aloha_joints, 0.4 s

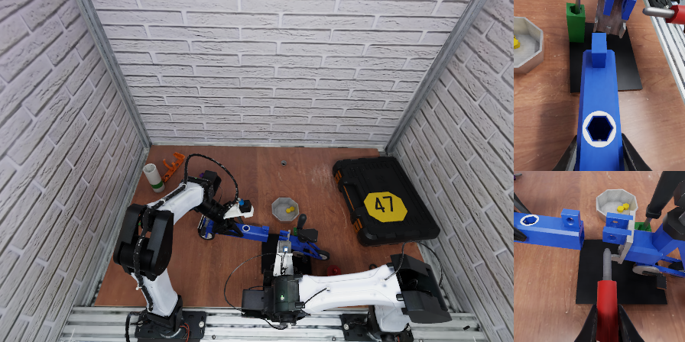R joints 88 97 68 -61 50 91, 139 -15 127, 75 -3 -66, -5 -100 0, 17. L joints -14 102 68 -57 46 78, 268 111 97, -20 -70 -69, -98 10 17, 34. Camera -115 66 891, 63 -1 -78, 1 -100 2
[-0.241, 1.778, 1.189, -1.001, 0.805, 1.364, 0.36, 1.541, 1.694, 1.184, -1.066, 0.870, 1.585, 0.18]

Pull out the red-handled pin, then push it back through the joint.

[-0.268, 1.701, 1.086, -0.853, 0.850, 1.443, 0.00, 1.541, 1.694, 1.184, -1.066, 0.870, 1.585, 0.00]
